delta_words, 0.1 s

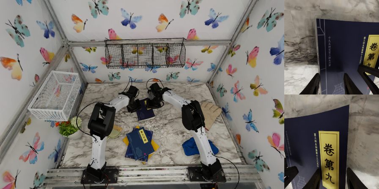R 51 850 577, -40 91 13, 90 37 23, 43. L -37 837 553, 30 92 25, 89 -36 26, 42. Camera 878, 0 77 64, 100 0 0

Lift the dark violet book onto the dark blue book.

R right 1 up 10 tipaway 1 tipleft 1 close 1 L down 3 away 1 tipaway 0 close 1
